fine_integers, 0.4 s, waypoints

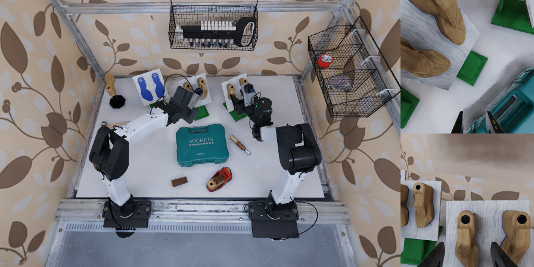R 489 -170 175, 87 48 -12, 49 -87 0, 52. L 417 39 146, 55 -27 -79, -60 -78 -15, 24. Camera -122 -27 947, 47 3 -88, 1 -100 -2
48863,-16991,17507,-20620,-5391,-18285,5179,41706,3874,14631,27284,-10094,9952,2427

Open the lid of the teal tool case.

48791,-17002,17368,-20651,-5388,-18247,5282,39292,2412,10572,22207,-15799,7767,2368
